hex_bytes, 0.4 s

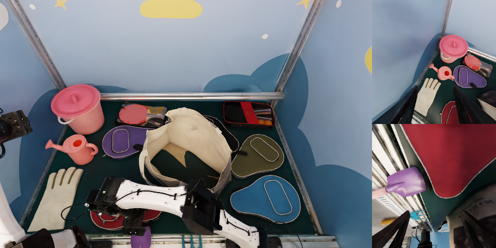R -139 786 219, 25 96 8, 8 -10 99, 96. L -509 483 386, -35 64 69, 88 -2 47, 67. Camera 879, 1 77 63, 100 -1 0

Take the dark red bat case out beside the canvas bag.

8047FD7F98058057F90008008008008008008004B8
